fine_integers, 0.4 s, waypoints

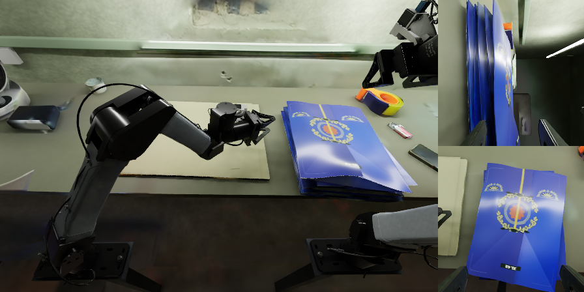R 276 -376 313, 51 -1 -86, 1 -100 1, 92. L 368 -169 107, 37 -93 -8, -2 -10 99, 51. Camera -105 11 536, 66 -2 -75, -2 -100 1
27560,-37633,31262,30208,166,8208,9220,36843,-16890,10743,16448,2653,3309,5082

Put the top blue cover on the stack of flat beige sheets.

27561,-37633,31264,30207,166,8210,9220,36125,-23564,8505,15574,2894,3014,5012
